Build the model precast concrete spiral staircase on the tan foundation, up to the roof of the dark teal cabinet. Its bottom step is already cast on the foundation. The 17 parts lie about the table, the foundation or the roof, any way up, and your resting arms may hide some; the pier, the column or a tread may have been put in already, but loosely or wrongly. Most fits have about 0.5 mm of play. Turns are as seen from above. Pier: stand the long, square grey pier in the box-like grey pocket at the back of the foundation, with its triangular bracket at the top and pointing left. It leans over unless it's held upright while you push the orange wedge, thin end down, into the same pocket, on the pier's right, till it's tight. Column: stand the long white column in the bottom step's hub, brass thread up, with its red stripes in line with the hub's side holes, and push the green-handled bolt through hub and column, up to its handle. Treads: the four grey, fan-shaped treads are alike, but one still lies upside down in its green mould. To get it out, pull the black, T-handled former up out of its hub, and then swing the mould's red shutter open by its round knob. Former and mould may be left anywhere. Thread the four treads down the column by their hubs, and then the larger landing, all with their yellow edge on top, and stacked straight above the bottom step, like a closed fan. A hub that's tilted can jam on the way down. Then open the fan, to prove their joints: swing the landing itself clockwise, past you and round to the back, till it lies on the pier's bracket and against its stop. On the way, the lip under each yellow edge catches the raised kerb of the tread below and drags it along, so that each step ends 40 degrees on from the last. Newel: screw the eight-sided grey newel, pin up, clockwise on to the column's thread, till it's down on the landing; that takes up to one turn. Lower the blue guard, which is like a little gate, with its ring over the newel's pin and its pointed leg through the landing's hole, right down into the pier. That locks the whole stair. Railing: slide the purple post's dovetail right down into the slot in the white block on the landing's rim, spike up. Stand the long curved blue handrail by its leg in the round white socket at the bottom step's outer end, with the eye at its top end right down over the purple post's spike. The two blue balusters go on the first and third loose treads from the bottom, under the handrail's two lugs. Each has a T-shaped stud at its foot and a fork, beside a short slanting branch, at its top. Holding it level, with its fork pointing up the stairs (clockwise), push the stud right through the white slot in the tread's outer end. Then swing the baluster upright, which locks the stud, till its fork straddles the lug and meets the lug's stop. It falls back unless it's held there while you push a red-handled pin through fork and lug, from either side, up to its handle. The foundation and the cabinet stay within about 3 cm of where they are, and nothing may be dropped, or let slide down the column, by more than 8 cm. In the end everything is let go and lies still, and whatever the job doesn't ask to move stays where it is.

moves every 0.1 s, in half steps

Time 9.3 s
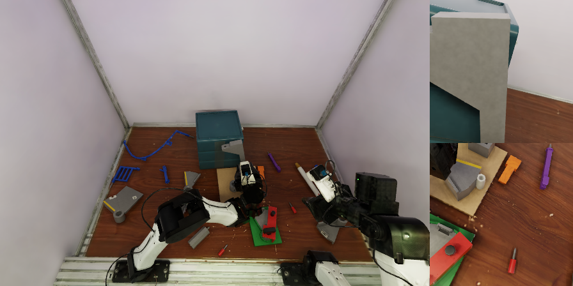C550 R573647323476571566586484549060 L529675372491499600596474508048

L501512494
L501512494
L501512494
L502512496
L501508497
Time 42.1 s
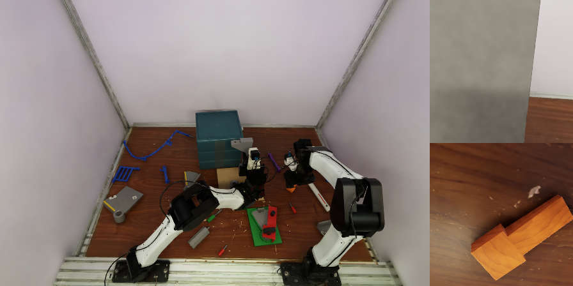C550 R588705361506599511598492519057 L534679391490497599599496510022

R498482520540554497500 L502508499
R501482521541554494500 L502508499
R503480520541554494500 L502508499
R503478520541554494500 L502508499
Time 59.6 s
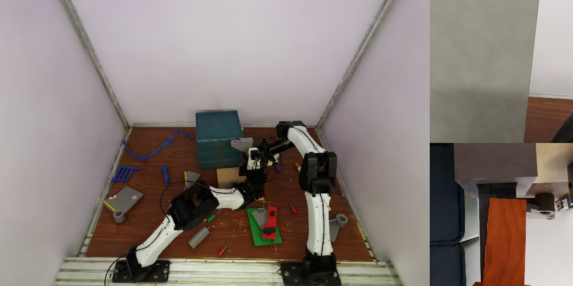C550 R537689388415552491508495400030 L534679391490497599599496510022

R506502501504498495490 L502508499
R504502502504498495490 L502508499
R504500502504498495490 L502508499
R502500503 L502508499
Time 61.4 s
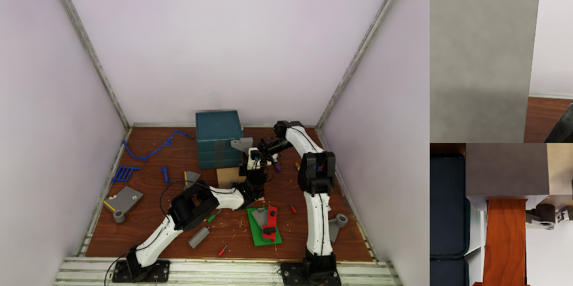C550 R536692389417555491510498400030 L534679391490497599599496510022

R490514504508500502490 L502508499
R491508501511500503490 L502508499
R492500502517500504490 L502508499
R493494497517500504490 L502508499
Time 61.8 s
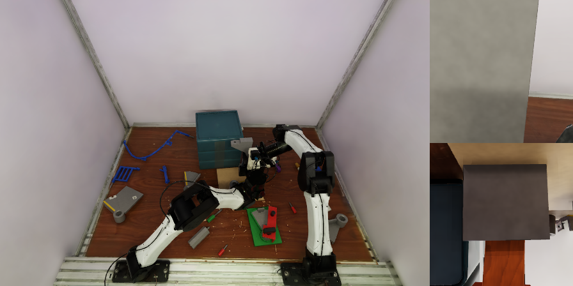C550 R536697388417555492510499400030 L534679391490497599599496510022

R495486496517500504490 L502508499
R494488494511500503490 L503508498
R494492494508500502490 L503508498
R495492496506500501490 L503508498
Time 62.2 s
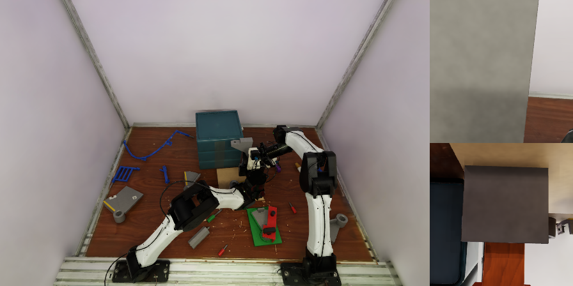C550 R536697388417555494510503401030 L534679391490497599599496510022

R493490497 L502508499
R493490497 L502508499
R493490497 L503508498
R493490497 L502508499
R493490497 L502508499
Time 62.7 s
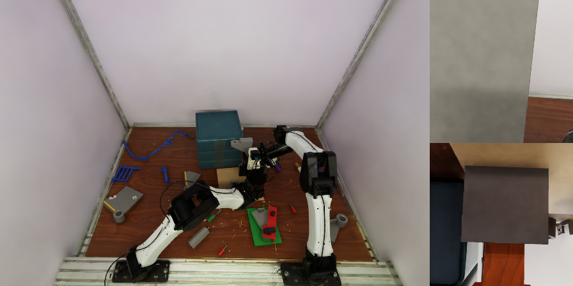C550 R536697388417555494510504401030 L534679391490497599599496510022

R493490497 L503508498
R493490497 L503508498
R493490497 L502508499
R494490499 L503508498
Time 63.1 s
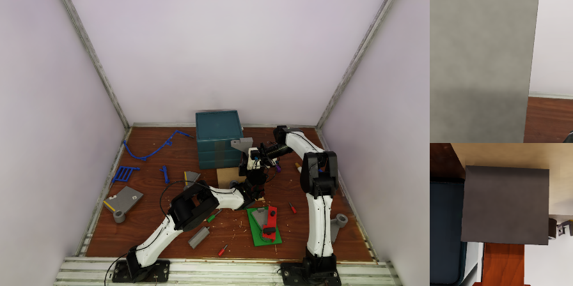C550 R536697387417555495509505401030 L534679391490497599599496510022

R494492499 L502508499
R494492499 L502508499
R496492498 L503508498
R496492498 L504508500
R496492498 L503508498
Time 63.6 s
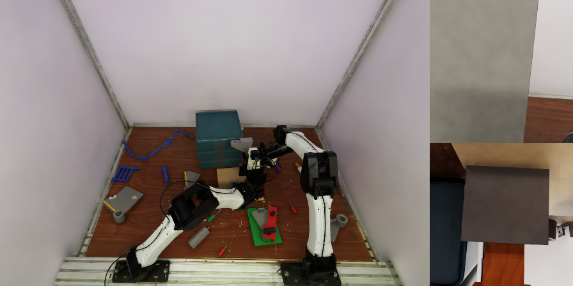C550 R536697387417556495509505401030 L534679391489497599599496510022

R496492498 L503508501
R496492498 L504508500
R496492498 L504508500
R496492498 L504508500
R496492498 L504508500
R496492498 L504508500
R496492498 L504508500
R497494499 L504508500
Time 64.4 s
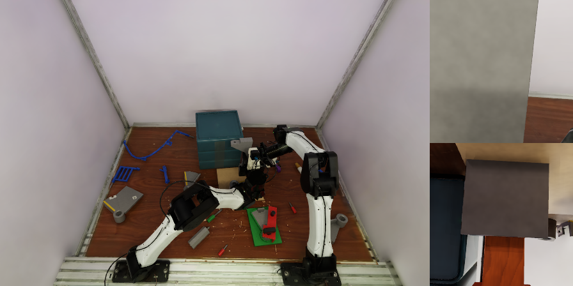C550 R536696387418556495509505401030 L534679391489497599599496510022

L504508500
L504508500
L504508500
R501526502500500496490 L504508500
R505550504501500490490 L504508500
R506552506501500490490 L504508500
R508556502499500487490 L504508500
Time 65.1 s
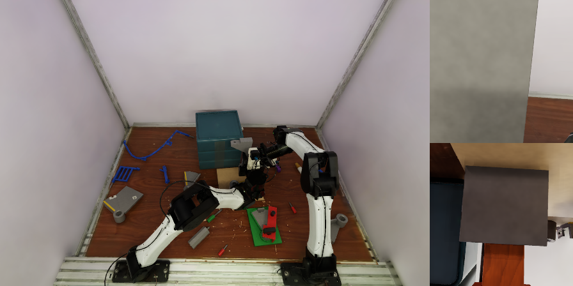C550 R536697387417556495509506401030 L534679391489497599599496511022

R511560498495500484490 L504508500
R514564496494500483490 L504508500
R516570495493500481490 L504508500
R516568495493500481490 L504508500498504501514
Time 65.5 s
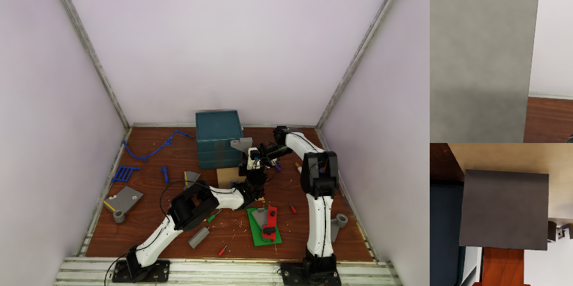C550 R536698387417556496509506401030 L534679391489497599599496511022

R514566496493500481490 L504508500498504501514
R515566493493500481490 L506508499498504501513
R516562495493500481490 L502490499
R516562495493500481490 L497472499505498490500
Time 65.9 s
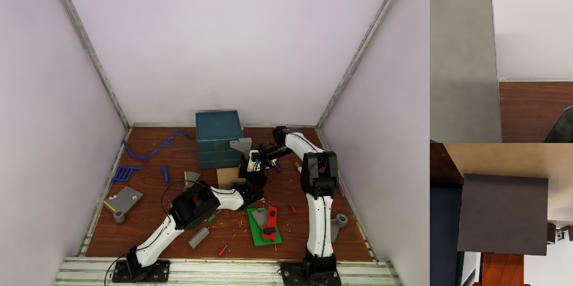C550 R536698387418557495510506401029 L535685391492501600600502508035

R516562495493500481490 L496466498507496489500
R516562495493500481490 L496466498507496489500
R516562495493500481490 L496468498507496489500
R516562495493500481490 L497470499506498491500
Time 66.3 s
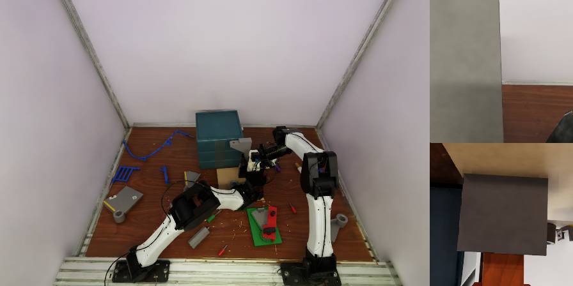C550 R536698387418557495510506401029 L535684391492499600600499508035

R516562495493500481490 L497474499505498492500
R516562495493500481490 L500478500
R516562495493500481490 L500482500
R516560495492500484490 L500484500
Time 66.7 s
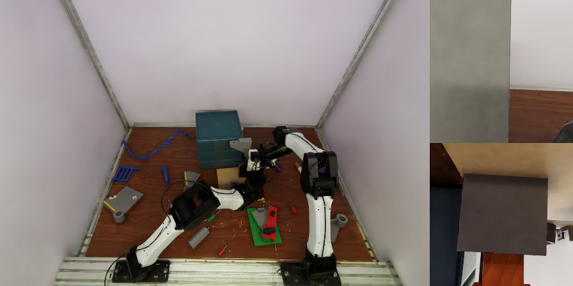C550 R536698387418557495510506401029 L535682391491498600600497509035

R514560496492500484490 L500488500
R511550498494500487490 L500490500
R509540499496500490490 L500490500
R504534500496500493490 L500490500
R504530500497500495490 L500492500
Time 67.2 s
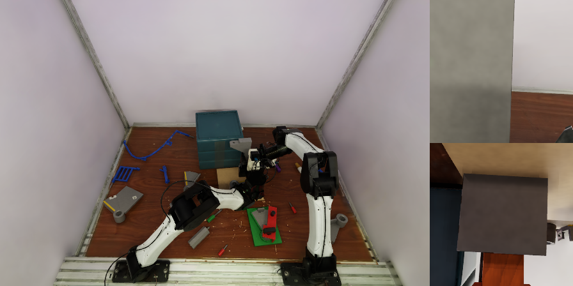C550 R536698387418557495510506401029 L535681391491498600600496509035

R503526501
R501520502499500498490
R499514503 L500504500
R498510504500500500490 L500504500
R498510504
R499508506 L500504500
R499508506 L500504500
R499508506
R499508506
R499508506
R499508506
R499506506
R499506506
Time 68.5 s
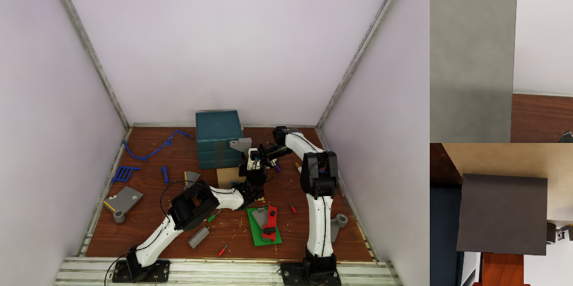C550 R536698387418557495509506401029 L535681391491498600600496509035

R499506506
R499506506
R499506506
R504524502501500494490
R510542501499500487490
R515554498497500483490
R518566496495500480490
R520576495494500478490
R524584493492500475490
R523582488492500475490
R522582486491500477490
R522580486491500477490
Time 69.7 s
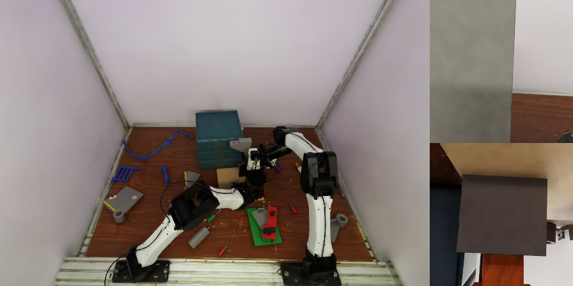C550 R536699387418556495509505401029 L535681391491498600600496509035

R521580485491500477490
R522578486491500477490
R521578489490500476490
R521578492492500475490
R521578496493500476490
R521578496493500476490
R521578496493500476490
R520578495493500476490
R521578492493500476490
R523578491493500476490
R521578489493500476490
R521578489492500475490
R520578487490500476490
R520576487491500477490
R520576490491500477490
R513556494495500484490
R506536499498500492490
R503522501500500496490
R499508503502500499490
R498508504
R499508506504500500490
R499508506
R499508506
R499508506
R499508506
R499508506
R499508506
R499508506
R499508506
R499508506503500498514
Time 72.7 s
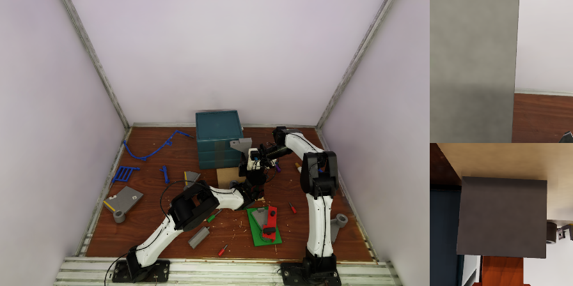C550 R536699387417556495509505401029 L535681391491498600600496509035

R499508506503500498514
R499508506504500500513
R514512508
R519512505 L504500500
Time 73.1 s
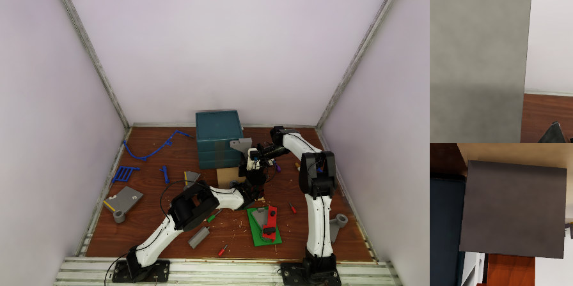C550 R533698387416555495511508401042 L534681391489498599599496511035

R520514502497504495500 L504500500
R517512501497504495500 L504502500
R513510499
R513510499
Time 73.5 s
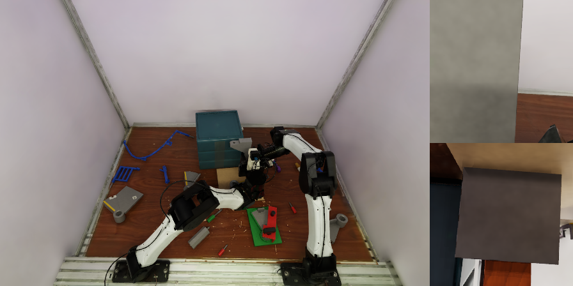C550 R533699387417555495511507401042 L535681391491498600599496509035

R510508501
R508504502
R504502502
hold
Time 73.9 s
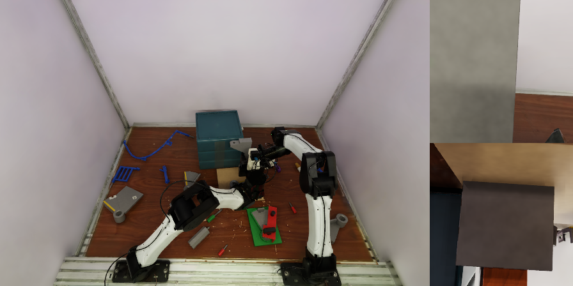C550 R534700387417556495510506401042 L535681391491498600600496509035

hold
hold
hold
R518488496498498501500 L498500478
R534478491497498499500 L497500457499496498500
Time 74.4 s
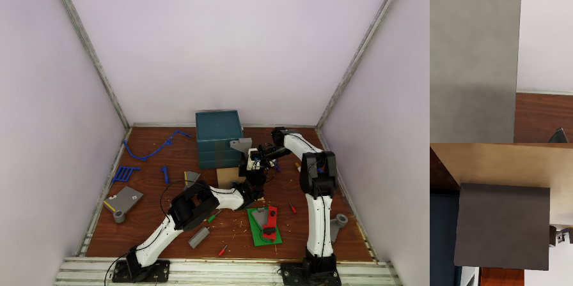C550 R535699387418557495510505401042 L534682391491498600600498509035

R548468494501496497506 L496498437
R553466495505494497506 L504482422501496494500
R544472494510488494500 L504468427504498491500
R533482492513484490500 L501458441505498490500
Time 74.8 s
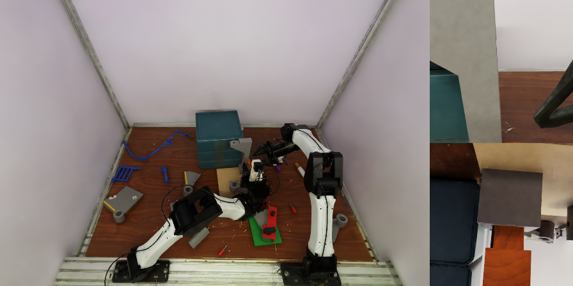C550 R544694388419558497510509401048 L536686380492500600600502508035

R527490486517480485500 L493458466505498490500
R526494484520478483500 L491464485505496490500
R537494484525472480500 L490468495505496492500
R545486486530468477500 L492470495505496492500
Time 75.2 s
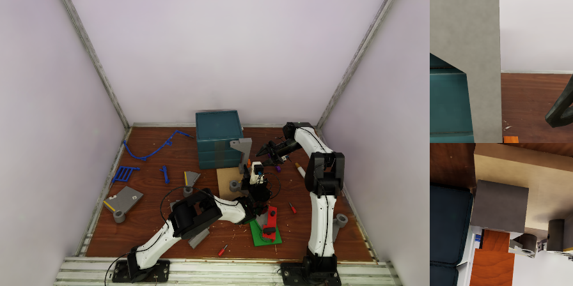C550 R548694387424565495520516403048 L536685377492499600600499508035

R554482488535464474500 L493470497503498493500
R556488484534460472500 L493472497503498493500
R558492481534458472500 L495476496
R560490482536456471500 L496480498
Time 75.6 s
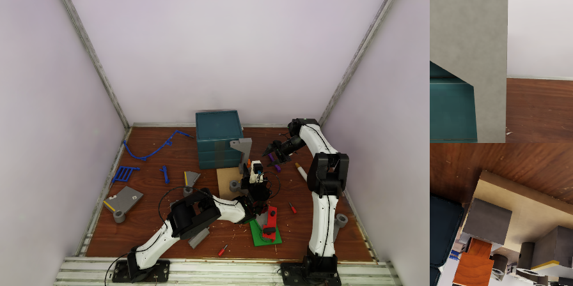C550 R557695386434575494538526411048 L536682377491498600600497509035

R562492483534454472500 L499492498
R563488485533452470500
R563484485533448470500 L502504499
R563486485532448471500 L502504499
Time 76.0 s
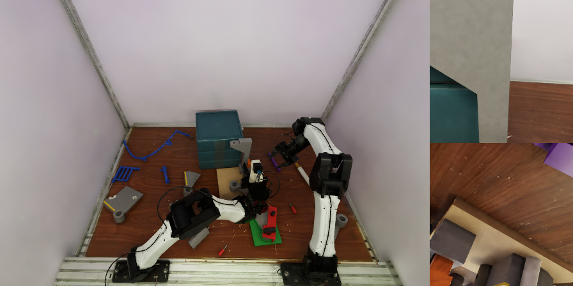C550 R566697384446584492559530425048 L535681377490498600599496509035

R566488481529446471500 L502504499
R567488480527446472500 L502504499
R567486480525444473500
R569484479523444472500
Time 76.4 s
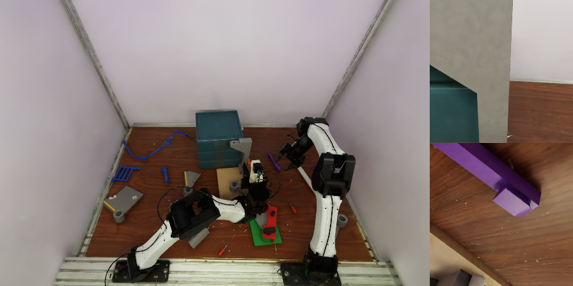C550 R577700382459591489578528444048 L535681377491498600599496509035

R569484474519442474500
R569484474517442473500
R568484470513440476500
R568484470510440475500
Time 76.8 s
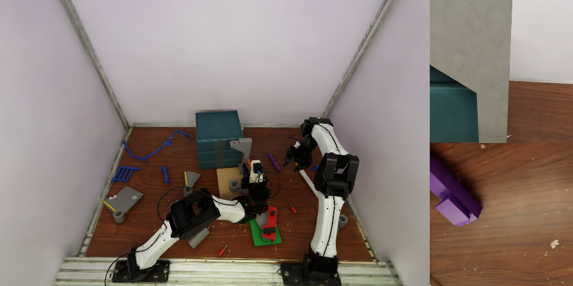C550 R587702380473595486592521466048 L535681377491498600599496509035

R567480468509440476500
R569478467506440475500
R569474467504438476500
R567472468503440477500
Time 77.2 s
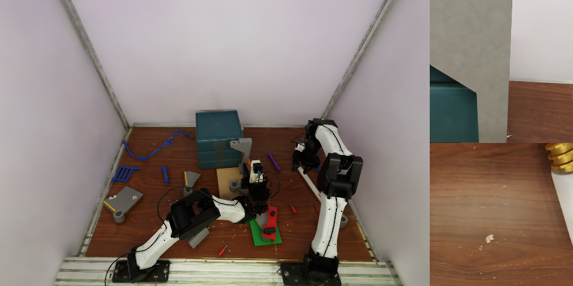C550 R597703376487598482599511492048 L535681377491498600599496509035

R548472475501454483500
R543470478499458487500
R539468479499460487500
R539466479497462488500
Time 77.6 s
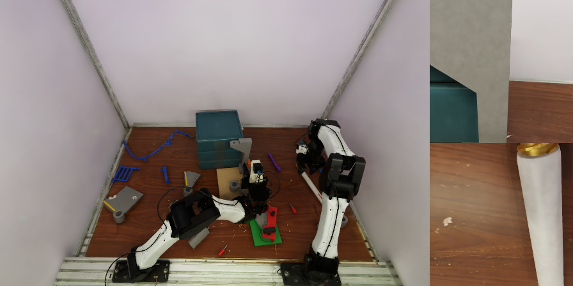C550 R604703374497598479599505510048 L535681377491498600599496509035

R531468481498470489500
R526466482499474491500
R521466485500478493500
R520464483499478494500
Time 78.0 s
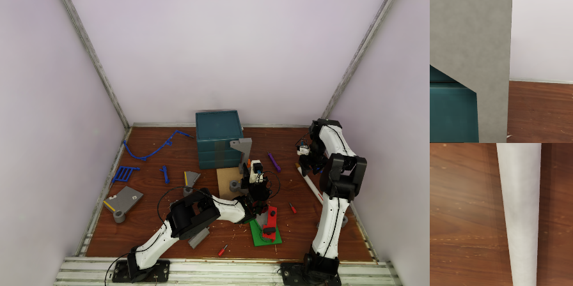C550 R608702373503597477598502520048 L535681377491498600599496509035

R519464481499480494500
R517466482499482494500
R517464485500484496500
R514464484500486496500
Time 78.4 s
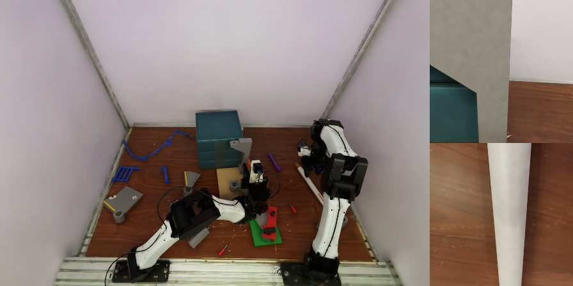C550 R610702371506597475596501526048 L535681377491498600599496509035

R510466487501490497500
R507466489502492496500
R504466491503492498500
R502468492503494498500
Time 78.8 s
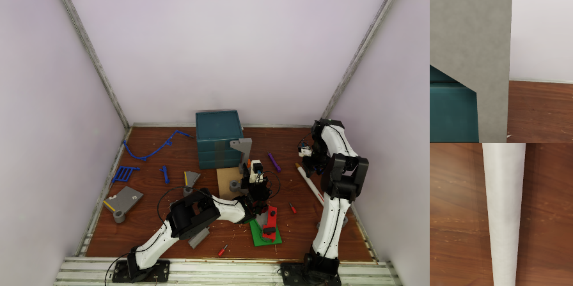C550 R611701371507597475596500528048 L535681377491498600599496509035

R502468492503494498500
R502470492503496498500
R500474493
R500484493
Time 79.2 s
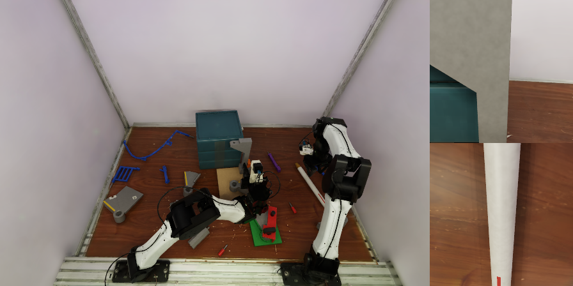C550 R612697371508597478595499530048 L535681377491498600599496509035

R499498494
R500506496
R499506498
R499504503
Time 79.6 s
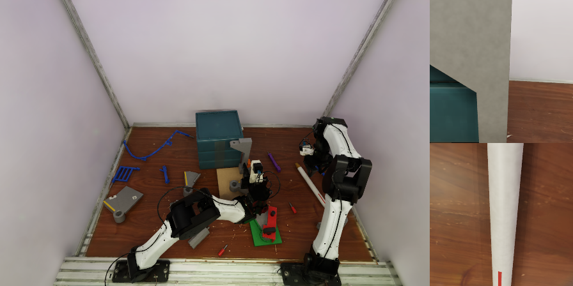C550 R612697370508597477595499530048 L535681377491498600599496509035

hold
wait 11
R500504500
R500504500
hold
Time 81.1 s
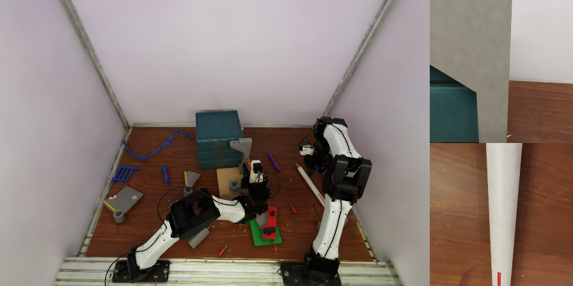C550 R612697370508597477595499530048 L535681377491498600599496509035

hold
hold
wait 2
R505528504504500500500
R510554508509500499500
